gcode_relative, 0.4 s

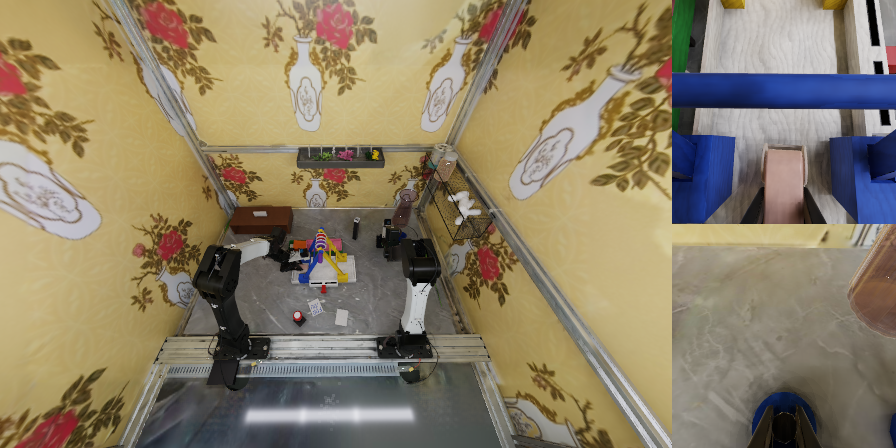R 513 -305 26, 82 -1 -58, -1 -100 0, 15. L 327 121 44, 1 -59 -81, -100 -2 1, 23. Camera -134 -53 893, 65 0 -76, 0 -100 -1

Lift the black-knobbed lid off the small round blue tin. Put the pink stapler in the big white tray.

T1 G91 G1 X0.0 Y0.0 Z0.0 A0.0 B0.0 C0.0 S0.0
T2 G91 G1 X0.4 Y0.2 Z0.1 A0.0 B0.0 C0.0 S0.0
